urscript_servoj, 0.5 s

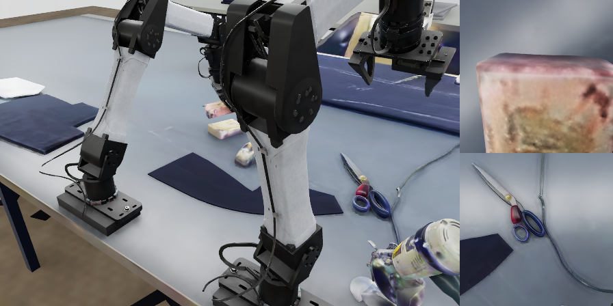R joints -14 76 99 -83 -5 -10, 277 -282 326, 49 -3 -87, -4 -100 1, 95. L joints 0 122 103 -55 3 36, 479 223 101, 28 -6 -96, -58 -81 -12, 61. Camera -377 -412 535, 70 52 -50, 59 -80 0
servoj([-0.2391, 1.3307, 1.7196, -1.4506, -0.0880, -0.1800]) # right
rq_move(0) # right
servoj([0.0072, 2.1301, 1.7940, -0.9514, 0.0573, 0.6327]) # left
rq_move(90) # left

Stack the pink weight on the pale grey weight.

servoj([0.0150, 2.2000, 1.7579, -0.9504, 0.0237, 0.6302]) # left
rq_move(200) # left
